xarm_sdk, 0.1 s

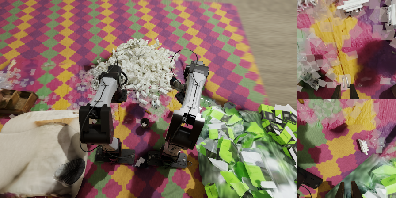R 240 -197 173, -1 0 -100, 65 -76 -1, 11. L 268 143 98, 12 -1 -99, 0 -100 1, 13. Camera -179 -30 907, 51 1 -86, 7 -100 2
right.set_servo_cartesian([240.2, -196.5, 172.5, -179.5, 0.6, 40.4])
right.set_gripper_position(101)
left.set_servo_cartesian([268.4, 143.1, 97.8, 179.6, -7.1, -0.2])
left.set_gripper_position(122)

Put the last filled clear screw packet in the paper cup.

right.set_servo_cartesian([240.3, -196.5, 172.5, -179.6, 0.5, 40.4])
right.set_gripper_position(100)
left.set_servo_cartesian([245.4, 116.5, 103.3, 180.1, -6.0, 2.3])
left.set_gripper_position(83)
